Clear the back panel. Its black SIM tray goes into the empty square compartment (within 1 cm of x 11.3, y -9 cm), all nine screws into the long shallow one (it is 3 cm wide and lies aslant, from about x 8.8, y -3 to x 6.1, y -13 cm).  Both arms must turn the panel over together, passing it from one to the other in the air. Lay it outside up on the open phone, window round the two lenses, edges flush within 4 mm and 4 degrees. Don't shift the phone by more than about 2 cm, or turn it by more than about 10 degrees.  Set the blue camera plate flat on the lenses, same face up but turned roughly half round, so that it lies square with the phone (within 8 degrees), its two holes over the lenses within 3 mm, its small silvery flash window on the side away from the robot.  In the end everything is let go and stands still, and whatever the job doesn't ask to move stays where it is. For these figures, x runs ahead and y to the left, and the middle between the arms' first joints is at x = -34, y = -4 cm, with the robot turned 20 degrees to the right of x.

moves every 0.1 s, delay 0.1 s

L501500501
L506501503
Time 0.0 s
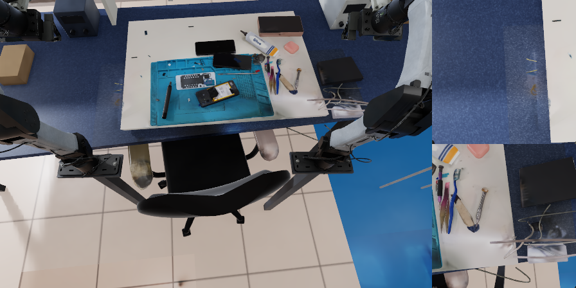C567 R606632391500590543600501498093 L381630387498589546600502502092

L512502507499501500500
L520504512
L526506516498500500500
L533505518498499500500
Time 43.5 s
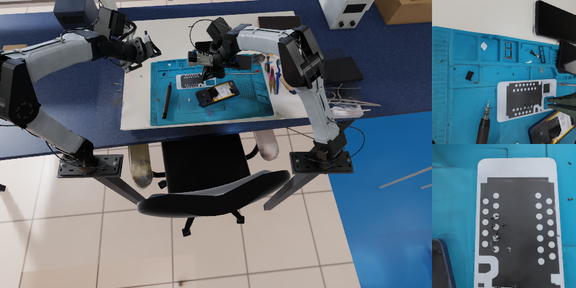C567 R490700409445584495490499599010 L444670407545576547583445508092

R515460502503498506500
R512462501503498506500
R510461502504498507500
R507460503505498508500
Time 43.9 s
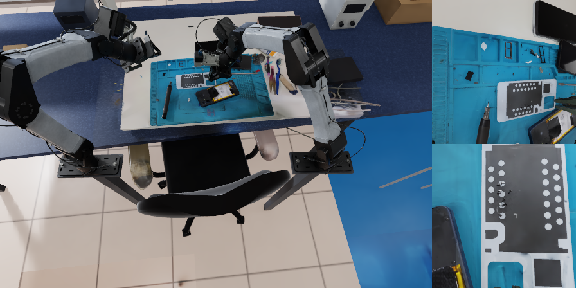C567 R496701408449585493491503600010 L444670407545576547583445508092

R504459504505498509500
R503460504505498508500
R502462504504498508500
R503464503504498508500
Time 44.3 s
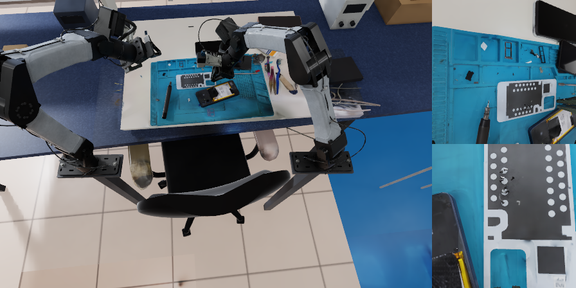C567 R499701408449586492491503600010 L444670407545576547583445508092

R503465504504498508500
R502464504504498508500
R499461505505498509500
R497461505505498509500
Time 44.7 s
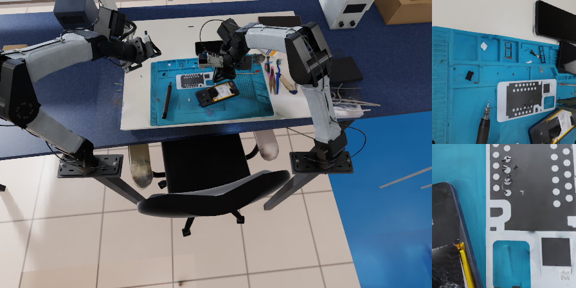C567 R500703407451586491490504599010 L444670407545576547583445508092

R497461505505498509500
R497461505505498509500
R497460505505498509500
R497463505505499508500
R496471503504499507500
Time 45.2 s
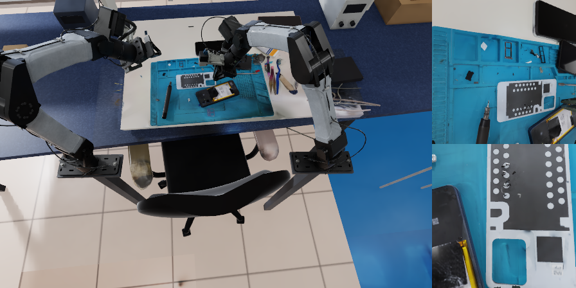C567 R500698408448585492489502599010 L444670407545576547583445508092

R497484501502499504500
R499496499
R501502500
R501502500
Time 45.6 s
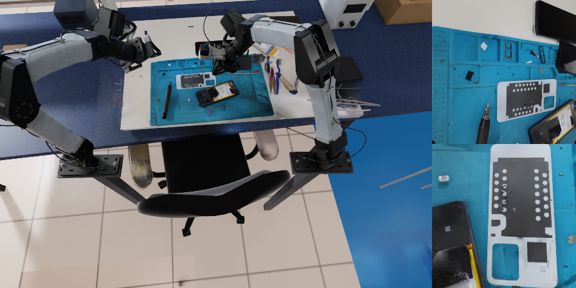C567 R499692408444582494488500599010 L444670407545576547583445508092

R501502500
R501502500
R501502500
R501502500
R501502500
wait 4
R498503500
R495505500
R488511498500500500491
R482517497500500499491
R482523497
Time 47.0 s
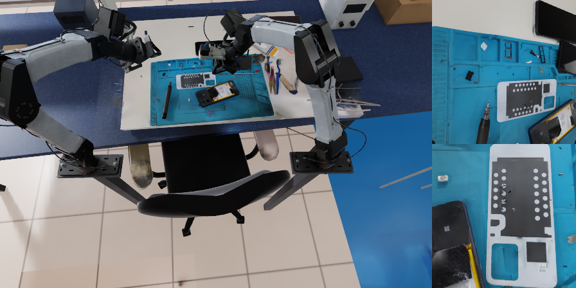C567 R499692409443582494489499599000 L444670407545576547583445508092

R481528495
R485530496
R489530498
R493530498
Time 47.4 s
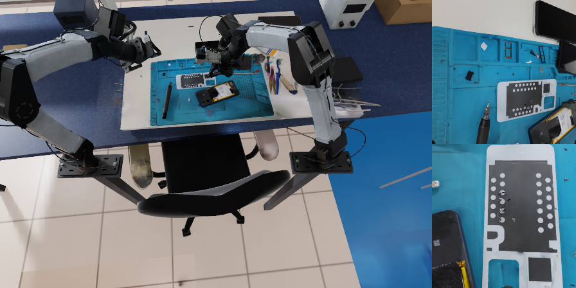C567 R495697409443582495489498599000 L444670407545576547583445508092

R495531495
R496529494498499498500
R495525494
R495520495
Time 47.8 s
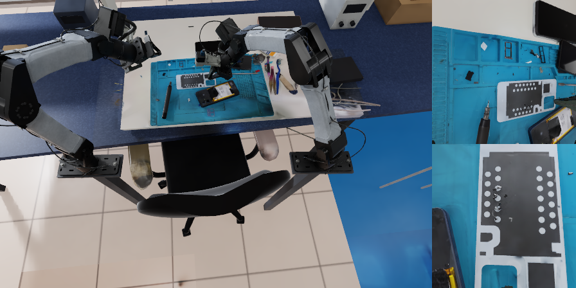C567 R495702409443582495489498599000 L444670407545576547583445508092

R495517495
R495517495
R495516495
R495516495
R496514494
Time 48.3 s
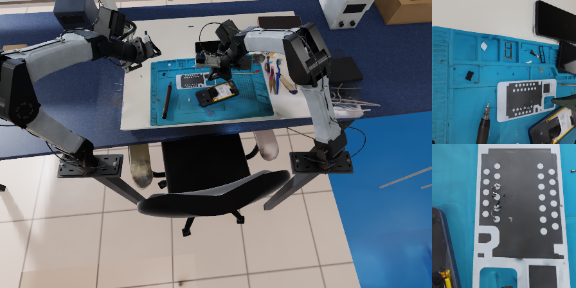C567 R495703409443582495489498599000 L444670407545576547583445508092

R497508496
R498506497
R499505499
R499506500
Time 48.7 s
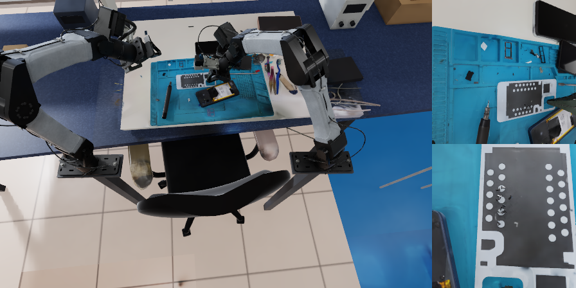C567 R494704408443582494488498599000 L444670407545576547583445508092

R496505502
R494505504
R493505506
R494505506
R496505506
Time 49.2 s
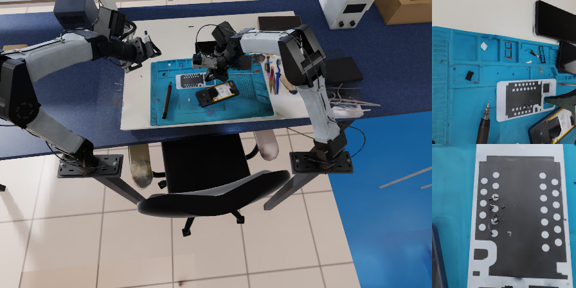C567 R491704410442581494488498599000 L444670407545576547583445508092

R496505506
R496505506
R497505505
R498505504
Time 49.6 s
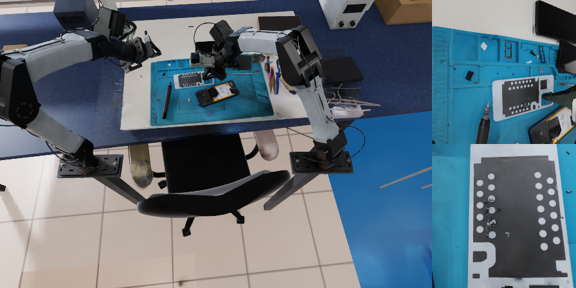C567 R489704411442581494487498599000 L444670407545576547583445508092

R499505504
R500505503
R501505503
R501505502
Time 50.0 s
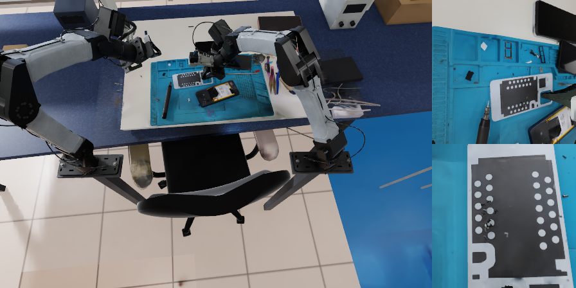C567 R488704412442581494487498599000 L444670407545576547583445508092

R502505502
R502505502
R502505502
R502505502
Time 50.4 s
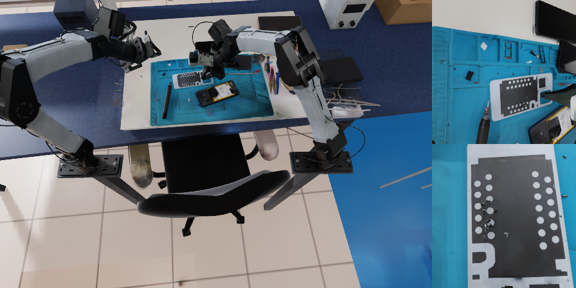C567 R488704412442581494487498599000 L444670407545576547583445508092

R502504501
R502504500
R502504500
R502504501
R502504500
R502504500
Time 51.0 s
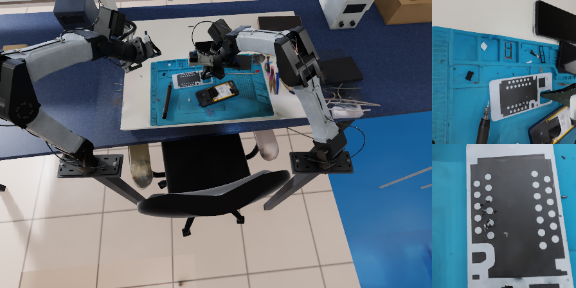C567 R488704412442581494488499599000 L444670407545576547583445508092

R502504500
R501496501501501500500
R500487503502501501500
R500474504504501502500
R499460507507501504500
R499453508508500505500
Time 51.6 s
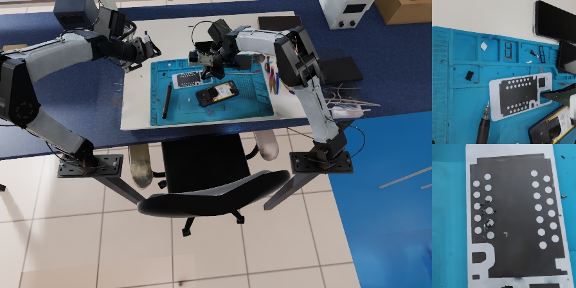C567 R488704412442582494488499599000 L444670407545576547583445508092

R498446509509500507500
R499445508508500508514
R499444506507499510506
R506444501505497511508
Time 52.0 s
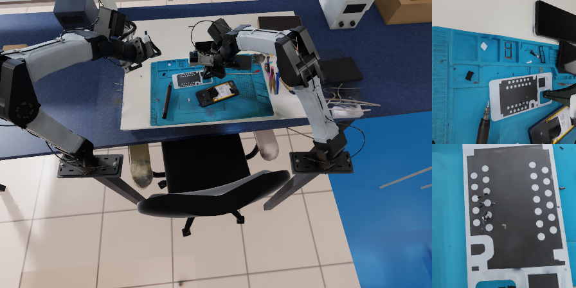C567 R490704412445584496489498599006 L444670407545576547583445508092

R512446496503495511500
R510450496503494511505
R511453498502494511508
R510456497502494511507
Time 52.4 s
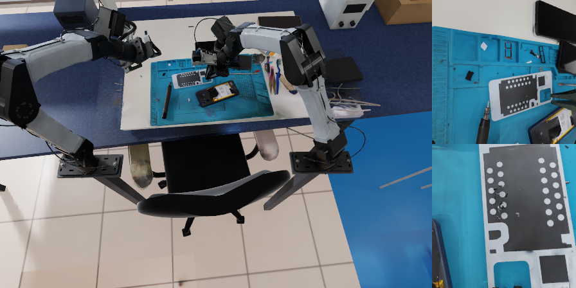C567 R493701410445583494487499599015 L444670407545576547583445508092

R509457496502494512500
R507456497502495512500
R506455498502495512500
R502454501503496512500
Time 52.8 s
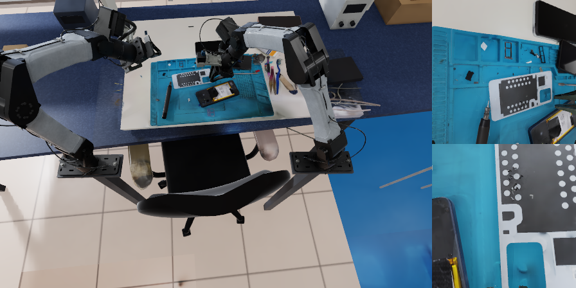C567 R497702409445583489484502599018 L444670407545576547583445508092

R501456501504496512500
R502459500503497511500
R503461499502497511500
R502459501503497511500
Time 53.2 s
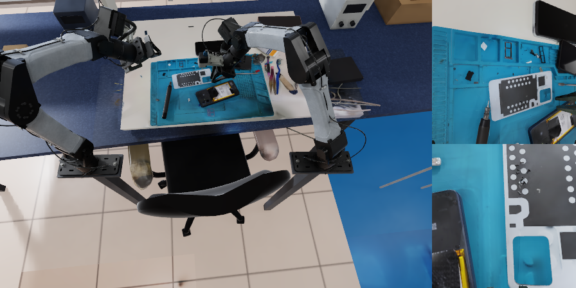C567 R498702408445582487482504598018 L444670407545576547583445508092

R500458502504498511500
R499457503504498511500
R498457503504498511500
R497456504505498511500
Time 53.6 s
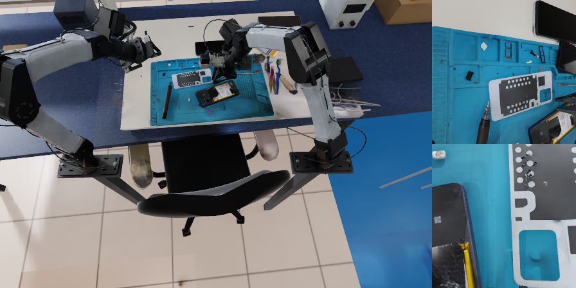C567 R499703407445582485482505598018 L444670407545576547583445508092

R497456505505498511500
R497459504504499509500
R497469502503499507500
R497481500502499505500
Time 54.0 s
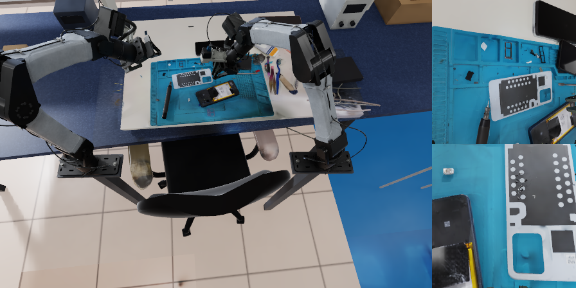C567 R499695408440579487481502598018 L444670407545576547583445508092

R498491500
hold
hold
hold
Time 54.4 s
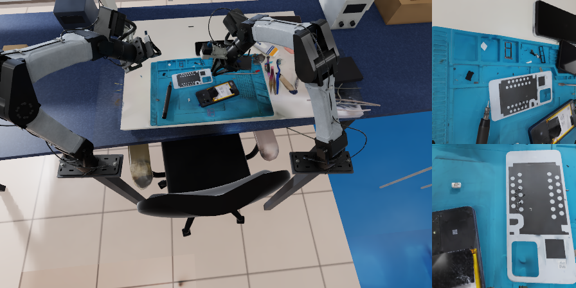C567 R498691408437577487480500598018 L444670407545576547583445508092

R498504500
R496506500
R490513498500499499500
R483520497
R482525498500498499500
R482532496499498498500
R485538496498499497500
R489537498499500497500
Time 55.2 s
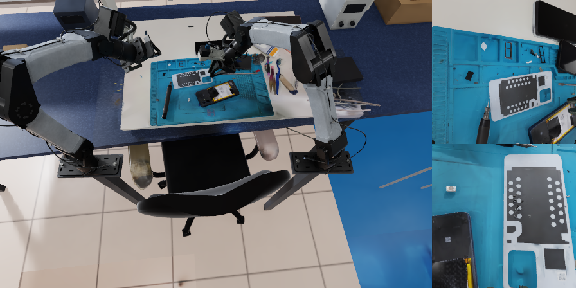C567 R495695408436576487478498597018 L444670407545576547583445508092

R493536498498500497500
R496538496497500496500
R497538494496500496500
R497535493497500496500
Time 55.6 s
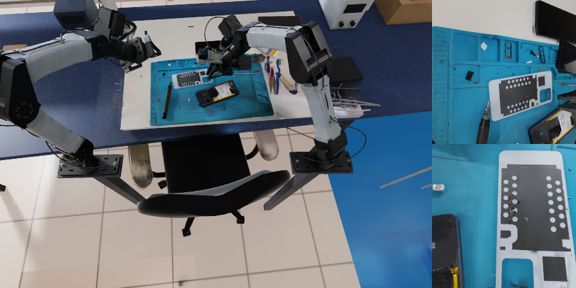C567 R494698409436576488478496597018 L444670407545576547583445508092

R497529494497500496500
R497525494497500496500
R497524494497500496500
R497524494497500496500
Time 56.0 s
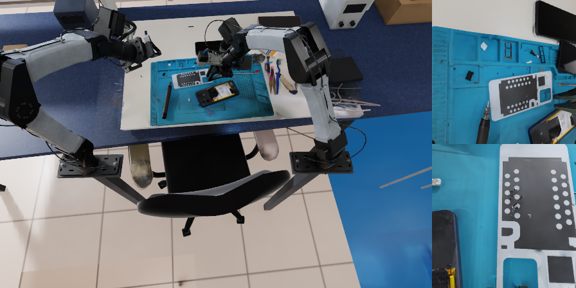C567 R494700409436576488478497597018 L444670407545576547583445508092

R497524494497500496500
R497520495498500497500
R498510498
R499508499
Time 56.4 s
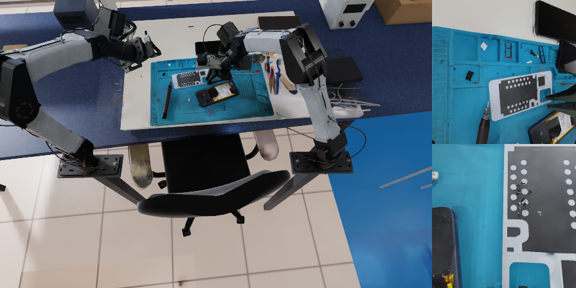C567 R493704408437576486478499597018 L444670407545576547583445508092

R500508498
R501507499
R501507499499500498482
R501507498499500498482
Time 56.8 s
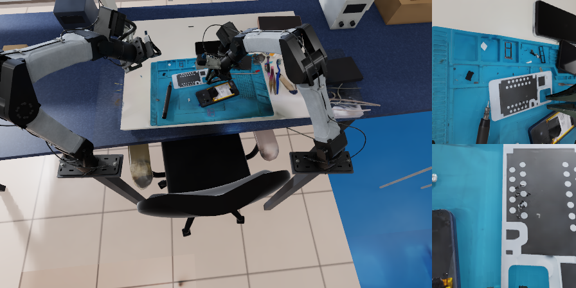C567 R493704407437576486478499597012 L444670407545576547583445508092

R502505500
R503506501
R503506501
R502506500
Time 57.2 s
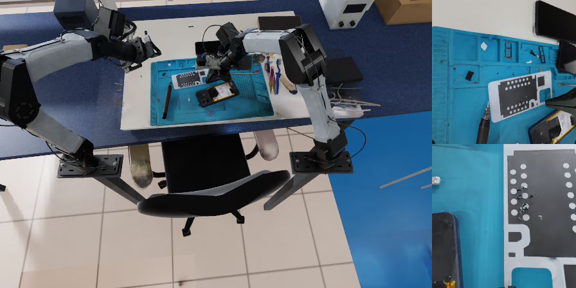C567 R492704407437576486477500597004 L444670407545576547583445508092

R502501501
R502497501501501498497
R501488502
R502480503
R502474504
R501470505
R501471506503500501497
R500472506503500502497
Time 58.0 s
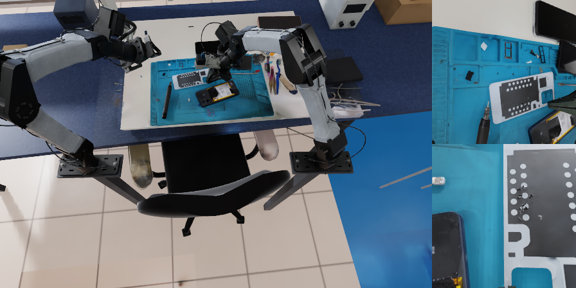C567 R493703406439578484478503598004 L444670407545576547583445508092

R499473507504500503497
R498474507504500503497
R498474507504500504497
R498475507505500504497
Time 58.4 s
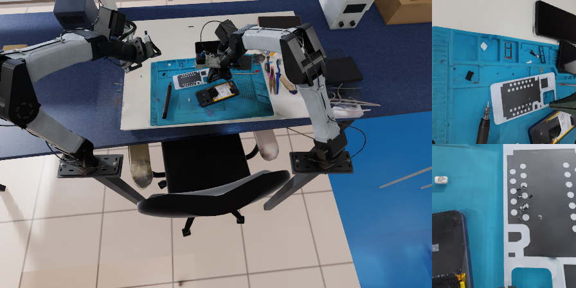C567 R494702406440579484478504598004 L444670407545576547583445508092

R498475507504500504497
R498476506504500504497
R497476506504500504497
R497479505504500504497
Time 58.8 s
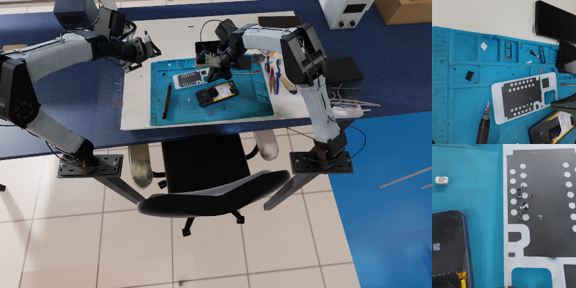C567 R494701407441579484478503598004 L444670407545576547583445508092

R498484504503500503497
R499492502
hold
R499502499
